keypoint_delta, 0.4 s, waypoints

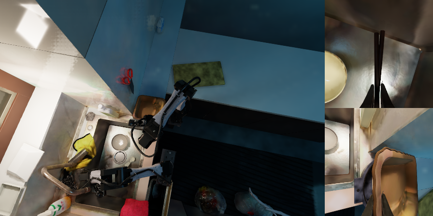R -108 910 178, -43 77 47, 18 -43 88, 9. L -411 1203 -222, -2 90 -44, -99 -8 -13, 8. Camera 1088, 0 96 27, 100 0 0

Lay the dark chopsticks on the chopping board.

R500489500490488510487495494 L501486502502501503486501501
